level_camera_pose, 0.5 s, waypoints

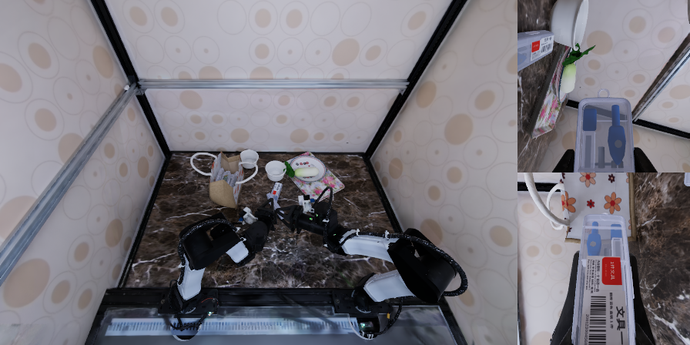R 92 744 410, -84 28 47, 25 96 -12, 38. L 64 759 459, 35 5 94, -26 -96 14, 40. Camera 892, 1 77 64, 100 -1 0
R523686352416528547525596488038 L516690365535505594474404514040

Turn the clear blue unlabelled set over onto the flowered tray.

R524687352416529546526596487024 L516690365535505593475404515066
